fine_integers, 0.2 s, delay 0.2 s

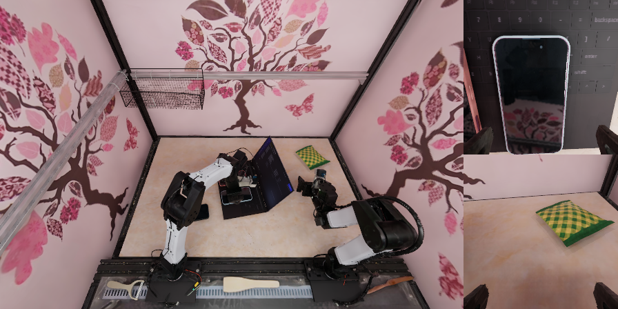R 370 -301 91, 95 -7 -30, -8 -100 -3, 93. L 312 67 64, -1 -15 -99, -98 -17 4, 92. Camera -124 90 870, 64 -1 -77, -1 -100 0
36994,-30059,9149,25166,-1332,18414,9260,31203,6675,6442,23094,-19404,1367,9154

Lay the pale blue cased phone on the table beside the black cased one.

37002,-30061,9168,25160,-1335,18423,9260,31956,6157,6243,23405,-19529,1519,9260
